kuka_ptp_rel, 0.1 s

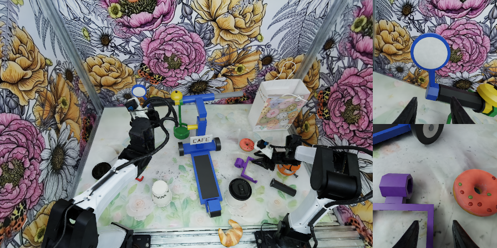R joints -19 104 51 -24 -48 -74, 350 -287 31, 39 66 -64, 87 -48 3, 44. L joints -23 76 52 24 -29 -20, 424 215 322, 99 10 -1, 10 -93 35, 44. Camera -109 72 860, 64 -2 -77, -3 -100 0

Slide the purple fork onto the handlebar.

R: PTP_REL {A1 -0.09, A2 0.03, A3 0.04, A4 -0.09, A5 -0.07, A6 -0.06}
R: GRIP(43.0)
L: GRIP(44.0)
